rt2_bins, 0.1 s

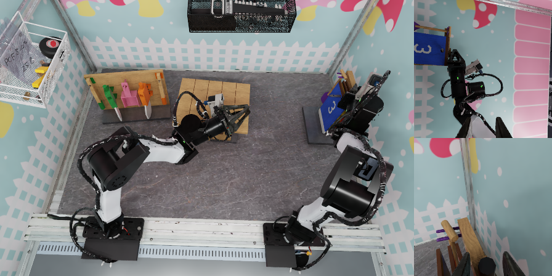R 444 -520 250, 91 -39 -11, -39 -92 -1, 32. L 328 -124 269, 43 -87 25, 4 29 96, 23. Camera -139 -19 922, 48 2 -87, 4 -100 0

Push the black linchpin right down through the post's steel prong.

0 128 128 128 128 128 128 255 128 128 128 128 128 128 192
